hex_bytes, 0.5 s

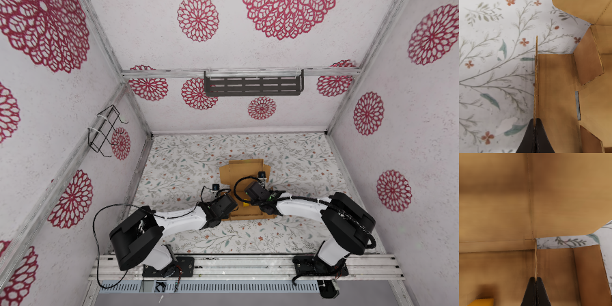R 129 838 427, 1 76 65, 100 -1 -1, 2. L -71 849 366, 1 81 59, 100 -2 1, 2. Camera 891, -2 78 63, 100 2 0

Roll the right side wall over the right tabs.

7828087FF80C9D180FFFF80C7F67FA80C81A7DFFFF
